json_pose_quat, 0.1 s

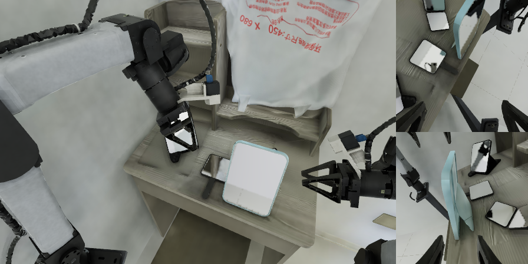R 194 -222 128, 22 94 -27, 86 -32 -41, 41. L 239 55 212, -21 -48 -85, -92 -19 34, 92. Camera -87 -4 555, 70 9 -71, 8 -100 -4
{"right": {"position": [0.194, -0.222, 0.128], "rotation": [0.467, -0.718, -0.348, -0.381], "gripper": 0.041}, "left": {"position": [0.239, 0.055, 0.212], "rotation": [0.266, 0.769, -0.578, 0.062], "gripper": 0.092}}

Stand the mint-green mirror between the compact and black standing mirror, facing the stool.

{"right": {"position": [0.189, -0.209, 0.147], "rotation": [0.479, -0.688, -0.331, -0.433], "gripper": 0.040}, "left": {"position": [0.241, 0.062, 0.219], "rotation": [0.254, 0.798, -0.541, 0.072], "gripper": 0.093}}
